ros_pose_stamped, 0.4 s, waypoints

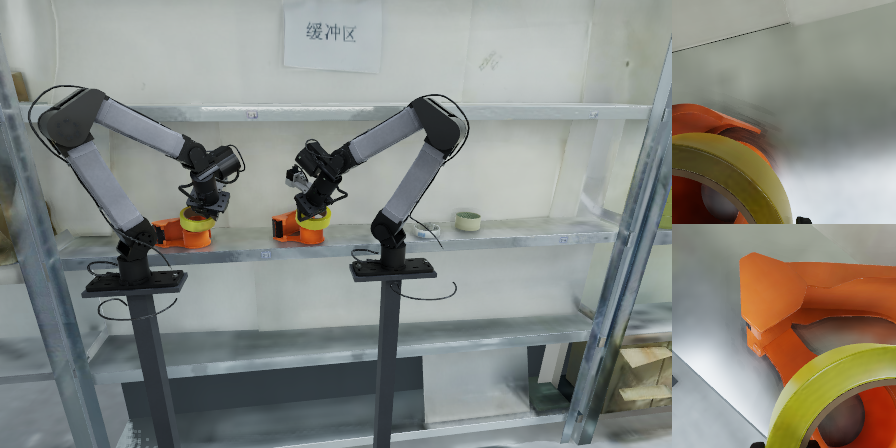R 192 -93 96, 55 38 -74, 65 -75 11, 19. L 227 167 93, 61 5 -79, -16 -97 -18, 15. Camera -841 -55 435, 94 -12 -33, -13 -99 0
right_pose: {position: {x: 0.1920, y: -0.0930, z: 0.0959}, orientation: {x: -0.868, y: -0.344, z: -0.350, w: 0.077}}
right_gripper: {position: 0.0185}
left_pose: {position: {x: 0.2271, y: 0.1669, z: 0.0931}, orientation: {x: -0.940, y: 0.107, z: -0.318, w: 0.061}}
left_gripper: {position: 0.0151}

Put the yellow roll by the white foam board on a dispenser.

right_pose: {position: {x: 0.1919, y: -0.0929, z: 0.0959}, orientation: {x: -0.867, y: -0.344, z: -0.350, w: 0.078}}
right_gripper: {position: 0.0000}
left_pose: {position: {x: 0.2285, y: 0.1716, z: 0.0929}, orientation: {x: -0.938, y: 0.104, z: -0.322, w: 0.073}}
left_gripper: {position: 0.0000}
